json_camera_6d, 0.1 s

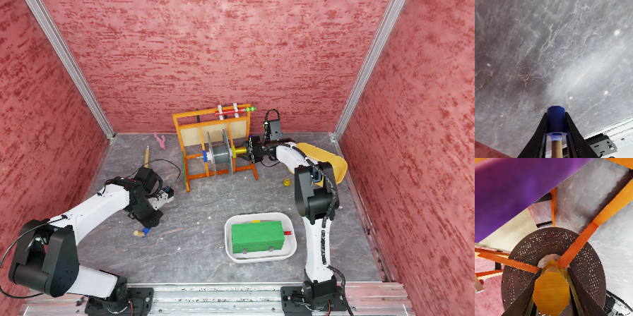R 9 -27 989, -77 8 63, 17 98 8, 34. L -301 229 859, 4 60 80, 79 47 -39, 23. Camera 883, 0 -63 -77
{"right": {"position": [0.009, -0.027, 0.989], "rotation": [0.612, -0.164, 0.774, 0.165, 0.983, 0.078], "gripper": 0.034}, "left": {"position": [-0.301, 0.229, 0.859], "rotation": [0.608, -0.650, 0.455, 0.793, 0.471, -0.387], "gripper": 0.023}}

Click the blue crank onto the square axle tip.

{"right": {"position": [0.009, -0.027, 0.989], "rotation": [0.612, -0.164, 0.774, 0.166, 0.983, 0.078], "gripper": 0.034}, "left": {"position": [-0.301, 0.226, 0.857], "rotation": [0.615, -0.650, 0.447, 0.787, 0.478, -0.389], "gripper": 0.011}}
